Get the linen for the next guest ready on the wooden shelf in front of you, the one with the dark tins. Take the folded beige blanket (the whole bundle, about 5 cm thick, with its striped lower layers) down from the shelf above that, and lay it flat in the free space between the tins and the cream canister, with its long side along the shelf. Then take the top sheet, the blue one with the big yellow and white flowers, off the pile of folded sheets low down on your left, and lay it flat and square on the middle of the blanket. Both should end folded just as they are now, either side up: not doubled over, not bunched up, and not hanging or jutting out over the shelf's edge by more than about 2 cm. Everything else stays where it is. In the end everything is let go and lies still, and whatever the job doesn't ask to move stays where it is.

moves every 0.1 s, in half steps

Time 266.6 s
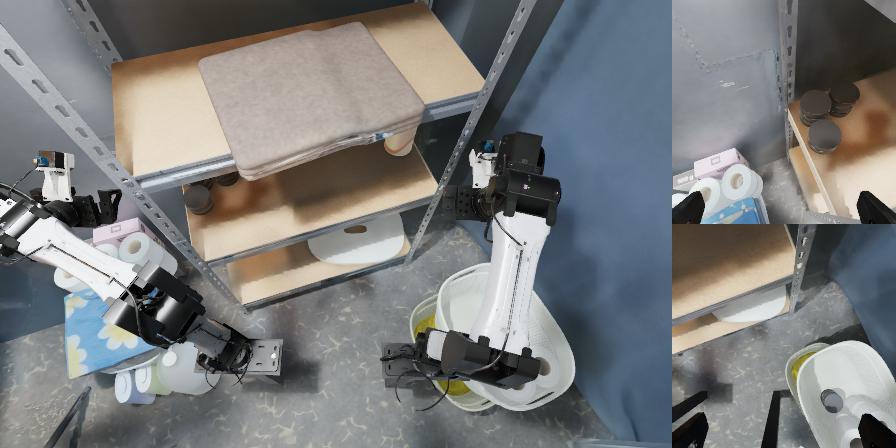C562 R569663346503590544600499497094 L373661358500554584600504497094

R485490498508488493500
R470480499516476485500
R457470496525466478500
R451458496532460474500
R454456499533460471500
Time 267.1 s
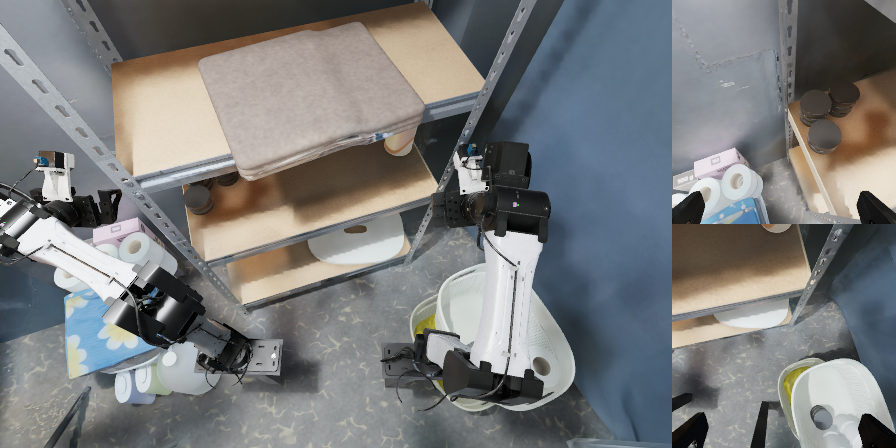C562 R562660345502585553599490512094 L373661358500554584600504497094

R457458503533460471500
R458460507532460469500
R458460507532460469500
R456456507534460469500
R458454507535460471500
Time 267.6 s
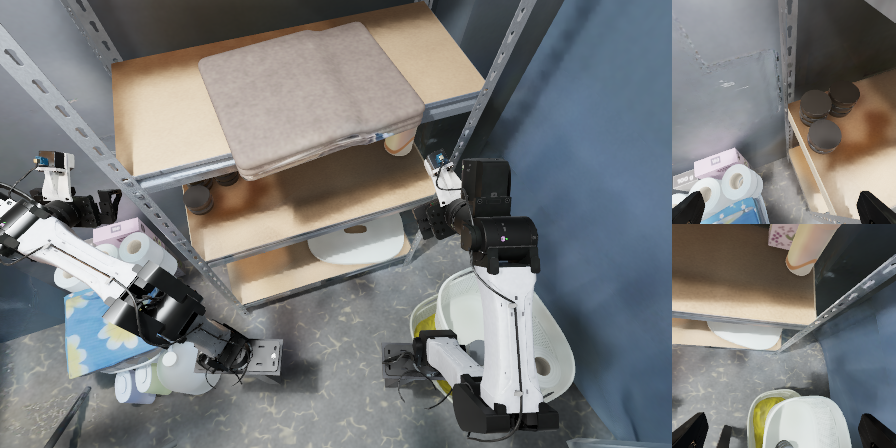C562 R553654344499574568589470534094 L373661358500554584600504497094

R458454507535460471500
R458454507535462471500
R454454506535460471500
R454452506537460470500
R456452505537462472500
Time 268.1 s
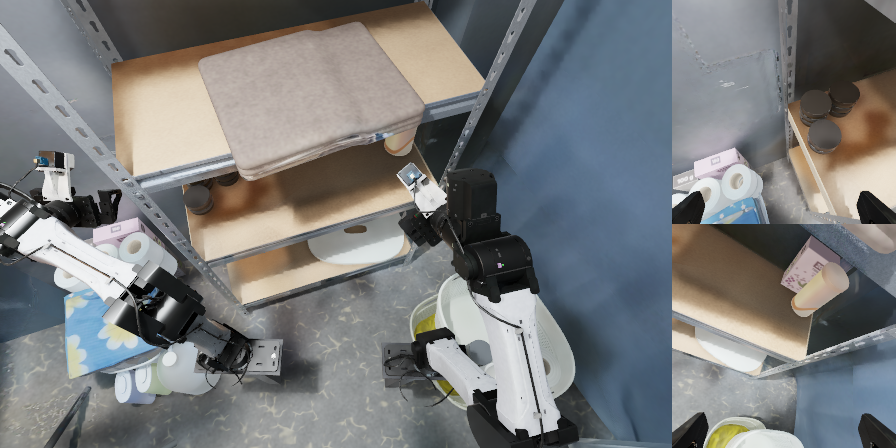C562 R545649343491563577573451547094 L373661358500554584600504497094

R454450506537462472500
R454450506537462472500
R452448506537462472500
R450452507539464471500
R446450508541466471500
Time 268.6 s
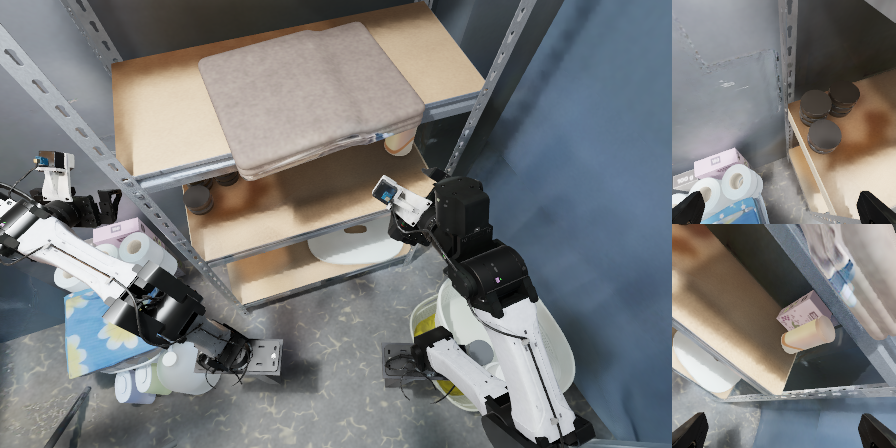C562 R534643343479549585548430553094 L373661358500554584600504497094

R445450511544470472500
R446448514546472471500
R447448518550478472500
R445446519553480474500
R442446522554484473500
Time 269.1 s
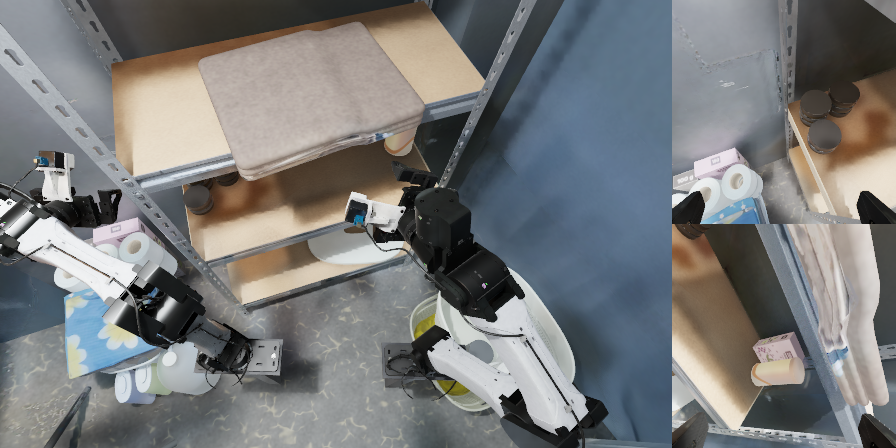C562 R522639345468533589523412541094 L373661358500554584600504497094

R443442526555486475500
R447440526556490477500
R452444527550492480500
R458450521545494484500
R473454514533496492500
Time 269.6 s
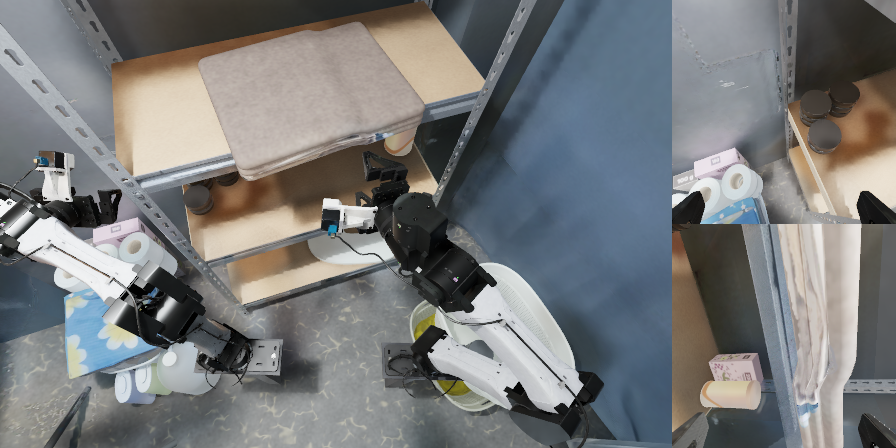C562 R513636349464518592506402521094 L373661358500554584600504497094

R478456509530496495500
R480460508526496496500
R478464505524496497500
R478468505522496495500
R478472505522496495500
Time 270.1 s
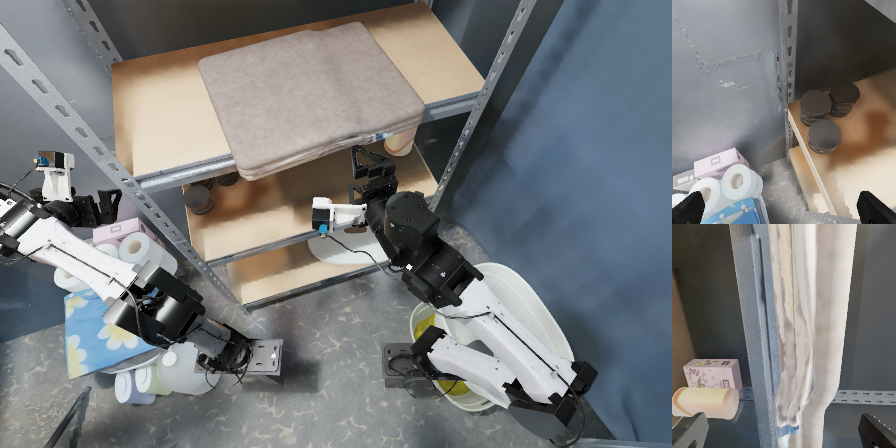C562 R508633351463510592500401510094 L373661358500554584600504497094

R478474505520496496500
R480476504520496496500
R484474501516496499500
R491478499513498500500
R493478496509498503500
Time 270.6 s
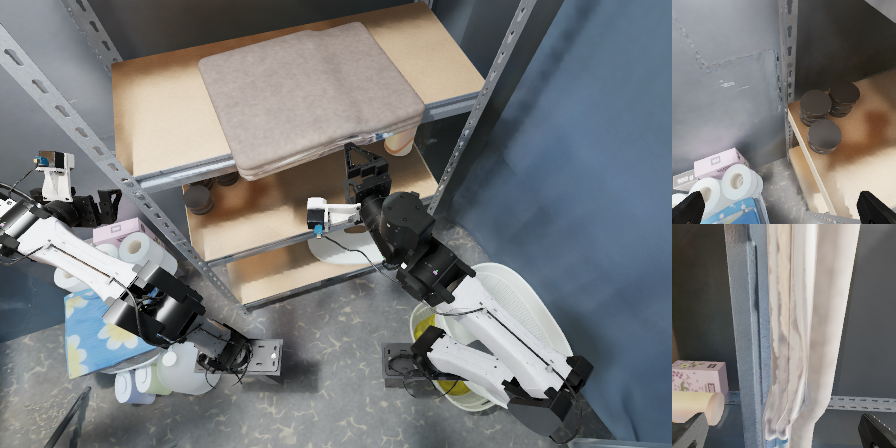C562 R506632352461505592496400503094 L373661358500554584600504497094

R494482495507498504500
R495484497507498502500
R495486497505498503500
R495488497
R498490499
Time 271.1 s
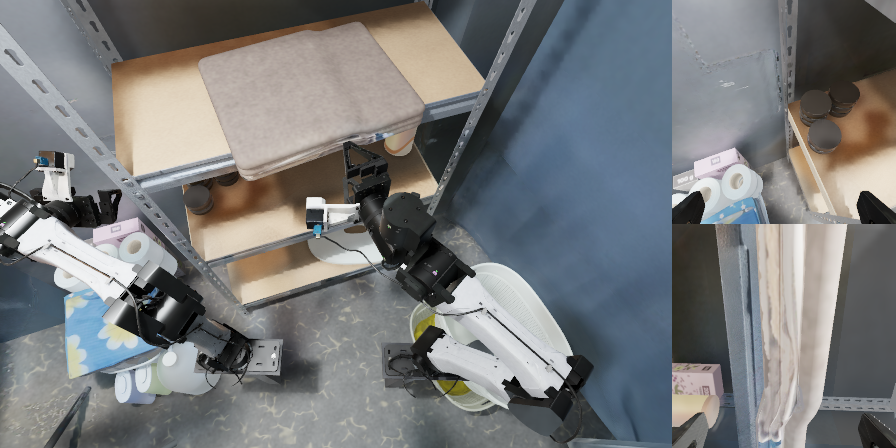C562 R505630352460502592496400501094 L373661358500554584600504497094

R498494499
hold
hold
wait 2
R491496524
R481494548
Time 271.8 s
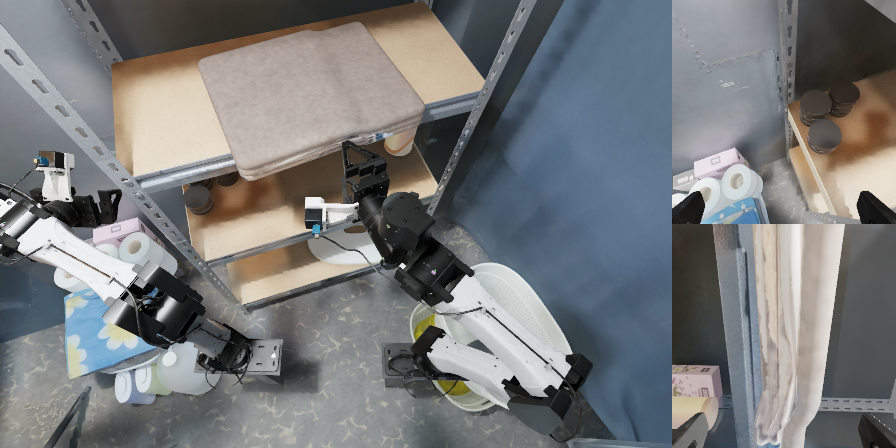C562 R504630353460502592497400501094 L373661358500554584600504497094

R474488566
R472482573
R480484546
R487472533506498506500
R490468530508498506500
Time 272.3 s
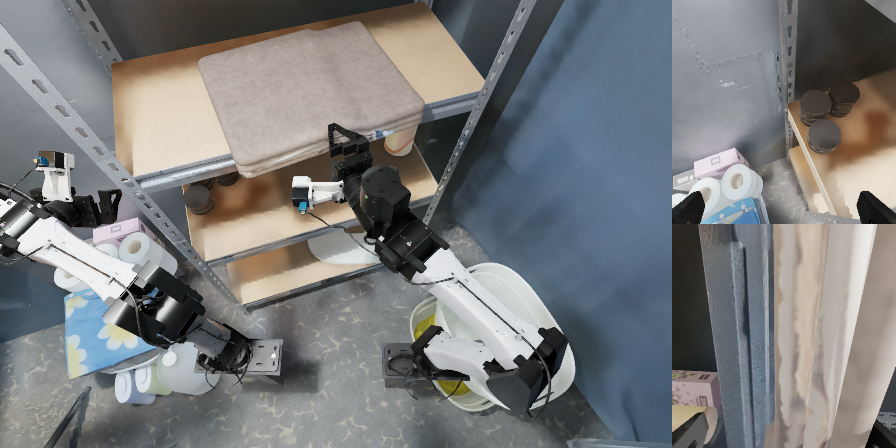C562 R499633364461505592495400503094 L373661358500554584600504498094

R490474530506498506500
R489486533
R490498530
R489502533
R490510530
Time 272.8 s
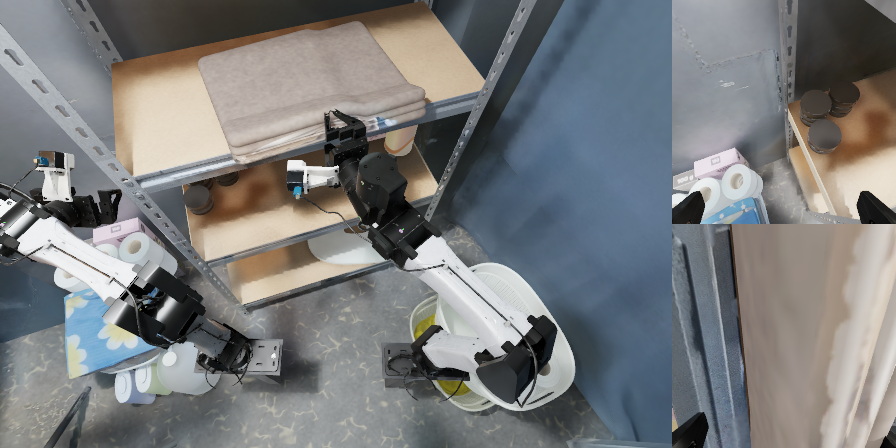C562 R497627369461498592500400497094 L373661358500554584600504497094

R494516521494498495493
R496518514494498494493
R497518511491498492484
R497516511491500492487
R497516511489500493471
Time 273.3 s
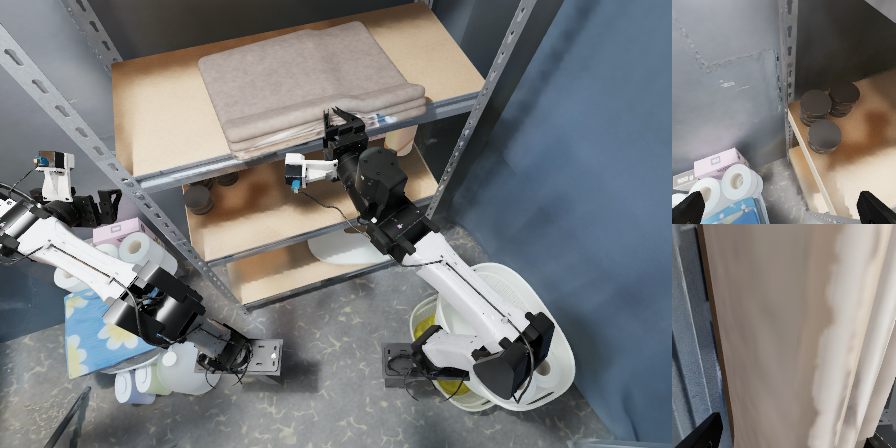C562 R496623370461495592501400495072 L373661358500554584600504498094

R497520511489500491477
R499528511488500489461
R498534513486500490472
R498538513486500490460
R496552514481500487470
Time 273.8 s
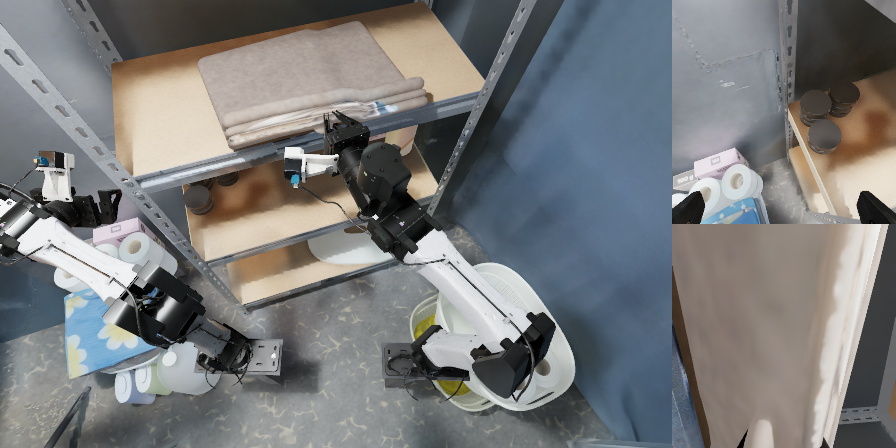C562 R496619370461491592503400492024 L373661358500554584600504498094

R498554513481500487477
R498554513481500487477
R498554513481500487477
R498554513481500487490
R497554511481500487490
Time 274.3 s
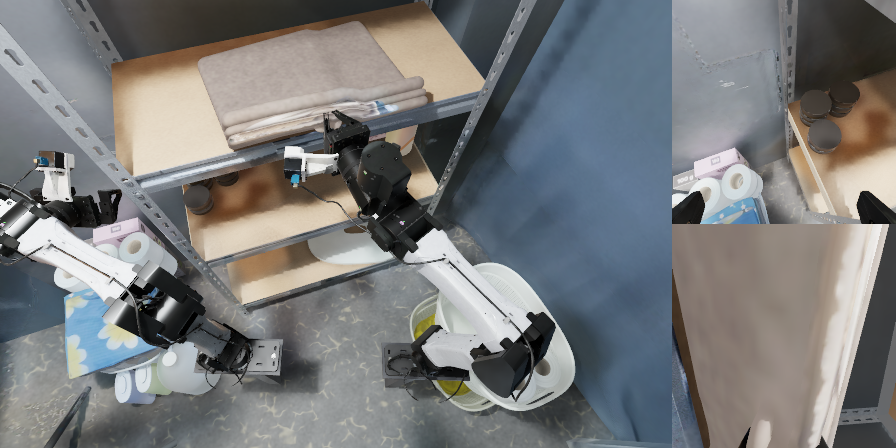C562 R496619370460492592502400492023 L373661358500554584600504498094

R497554511482500489490
R497552511484500490490
R497550509484500490490
R497550509484500490490
R497550509484502490490
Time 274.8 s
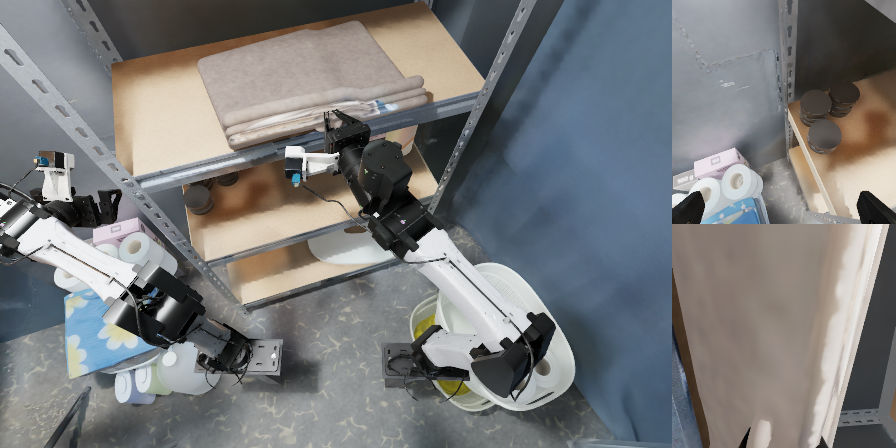C562 R496619370460492591502400493023 L373661358500554584600504498094

R497550509484502490490
R499528502484502490490
R501506496484502490490
R502508493486502490514
R505512490489500493512
R507520488494500494522
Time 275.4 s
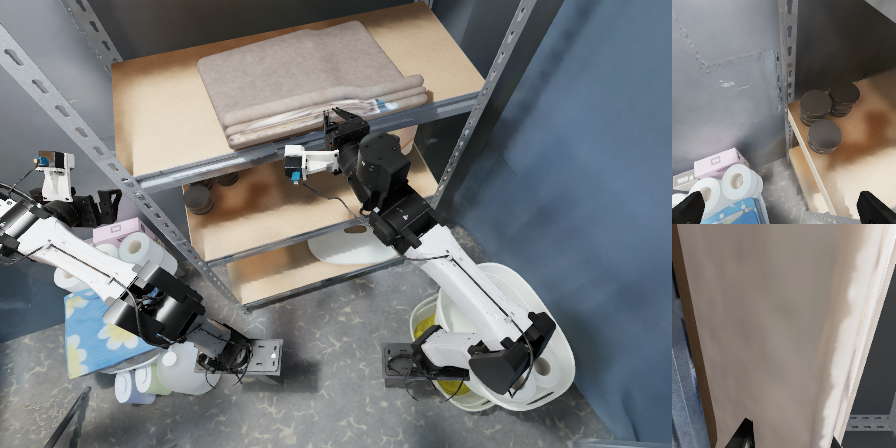C562 R496620371460500592498400499037 L373661358500554584600504498094

R507514483497500497511
R505514484499500498518
R505514484502502499513
R507512488504502501519
R507512488505502503513
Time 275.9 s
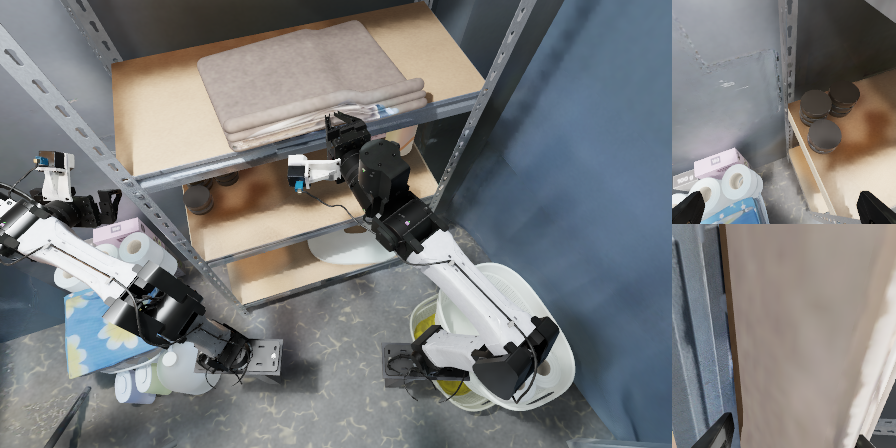C562 R497625369459504591496400503063 L373661358500554584600504498094

R507508488507502502519
R507504488507502504512
R507496488508502506507
R507480488511502507500
R507466483516502510513
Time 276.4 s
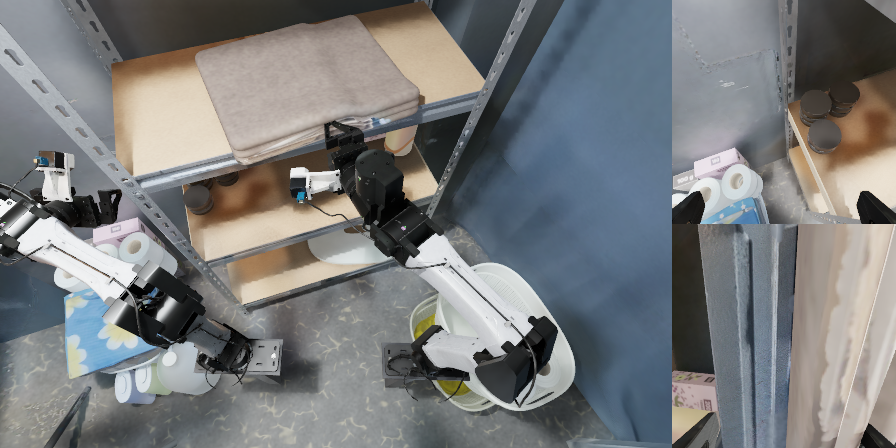C562 R497634369460511591491401508084 L373661358500554584600504498094

R509456481519502513513
R511454480519502515507
R509440481522502516500
R507428481524502518500
R507422483524502518500
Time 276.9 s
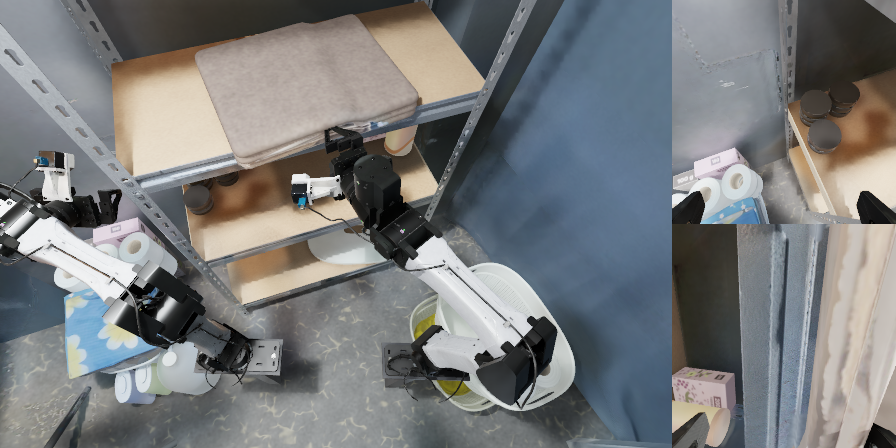C562 R498639369461514591489401511093 L373661358500554584600504498094

R507422483524502518500
R507422483524502518500
R507424483524500518500
R505434488522500516500
R503454495516500512500
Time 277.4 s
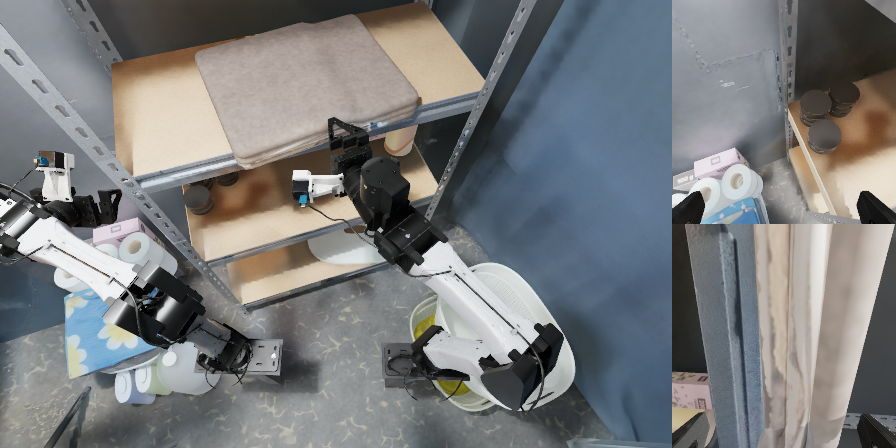C562 R499632367461506592495400504093 L373661358500554584600504498094

R498478501508500506500
R497494503
R497502503
R497504503
R496506501
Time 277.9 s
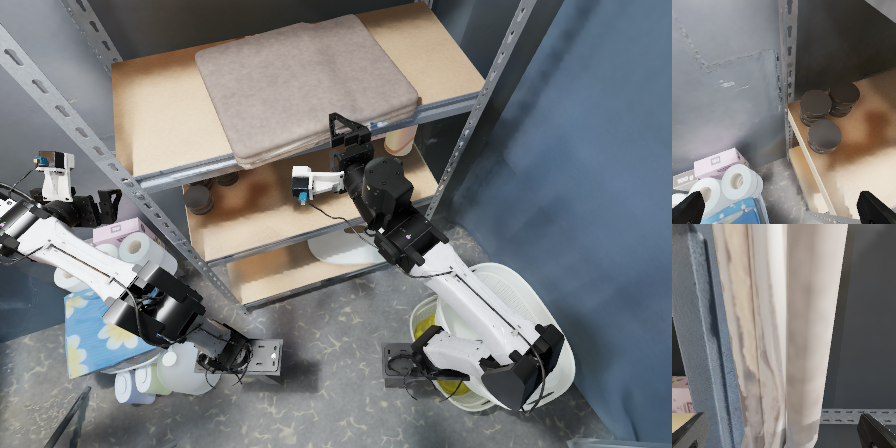C562 R499628366461500592498400500093 L373661358500554584600504498094

R497506503
R497506503
R499506502
R499504502
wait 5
R502490501488498493482
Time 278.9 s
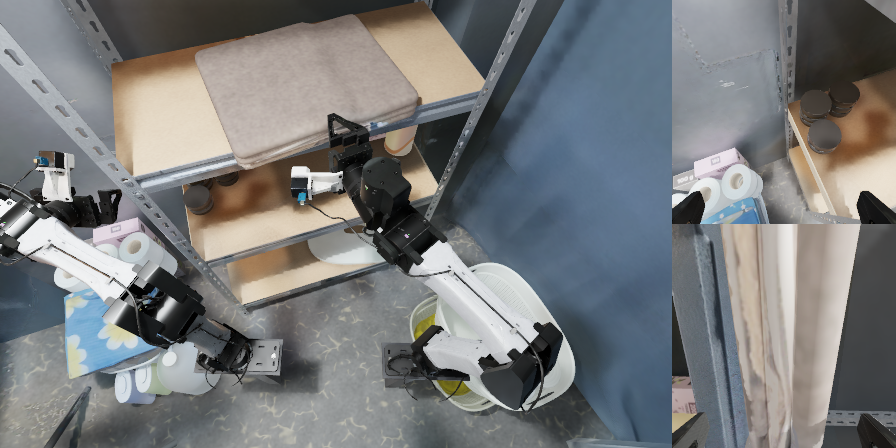C562 R498629367461502592497400501090 L373661358500554584600504498094

R503482503473496487482
R506472505464496484472
R509482501454494480481
R508512506451494477476
R503536510449494476485
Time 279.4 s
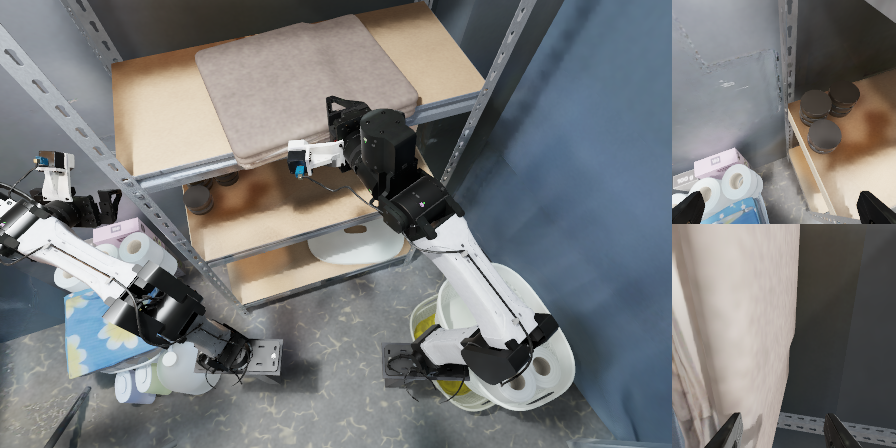C562 R498616369459518589489402515048 L373661358500554584600504498094

R496558514457496482492
R495562516467498489500
R496556514479498494500
R496534516487500498500
R496520514492500502500
